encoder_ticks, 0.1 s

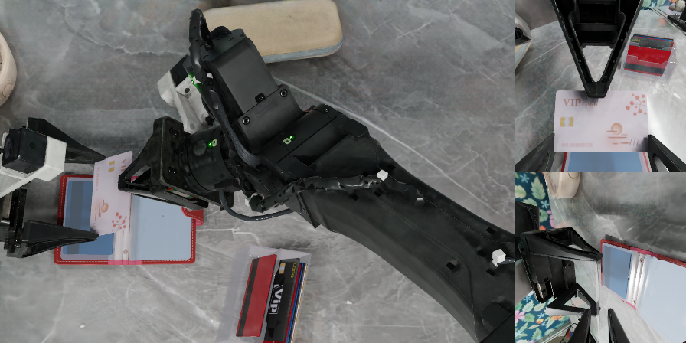R joints 37 130 100 -20 -38 54, 395 110 89, 3 80 -60, -5 -60 -80, 18. L joints 2 132 91 -63 67 103, 392 166 64, -6 -92 -38, -100 6 3, 85. Camera 156 1 752, 34 -2 -94, -6 -100 0
2465,3524,3190,1821,1613,2659,18,2073,3549,3083,1336,2812,3225,85

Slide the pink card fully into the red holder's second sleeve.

2437,3520,3181,1817,1590,2637,18,2071,3547,3085,1332,2813,3225,80
